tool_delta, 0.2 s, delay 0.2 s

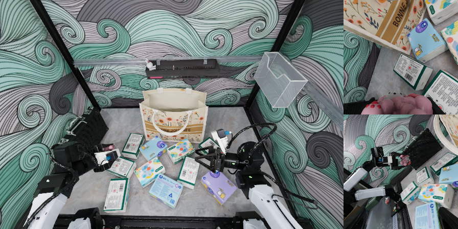R 85 534 272, -98 0 19, 13 71 69, 93. L -288 589 325, 45 53 72, 29 67 -68, 61. Camera 802, -3 73 68, 100 4 0

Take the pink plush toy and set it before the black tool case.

R499501500500500501501 L458522469491475492459
